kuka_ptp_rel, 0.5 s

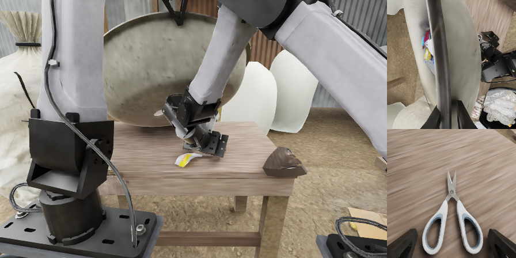R joints 48 139 81 -5 48 54, 414 61 14, 74 -29 -61, -34 -94 3, 88. L joints -8 104 131 -91 3 65, 377 150 385, 40 -10 -91, -89 -29 -36, 17. Camera -181 24 299, 93 15 -35, 16 -99 0

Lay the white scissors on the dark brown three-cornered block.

R: PTP_REL {A1 0.01, A2 0.18, A3 0.65, A4 -0.95, A5 -0.02, A6 0.45}
R: GRIP(68.5)
L: GRIP(1.1)
